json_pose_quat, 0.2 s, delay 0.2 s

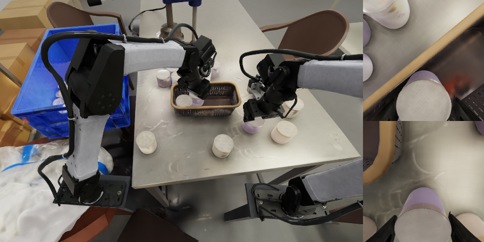R 274 -232 64, 15 4 -99, 23 -97 0, 66. L 391 -20 63, 29 -20 -93, -57 -82 0, 74. Camera -80 -1 562, 55 6 -83, 6 -100 -3
{"right": {"position": [0.274, -0.232, 0.064], "rotation": [0.010, -0.990, -0.114, -0.079], "gripper": 0.066}, "left": {"position": [0.391, -0.020, 0.063], "rotation": [0.053, 0.938, -0.295, 0.173], "gripper": 0.074}}

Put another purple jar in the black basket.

{"right": {"position": [0.283, -0.230, 0.085], "rotation": [0.015, -0.987, -0.113, -0.117], "gripper": 0.055}, "left": {"position": [0.369, -0.004, 0.119], "rotation": [0.067, 0.931, -0.295, 0.202], "gripper": 0.081}}
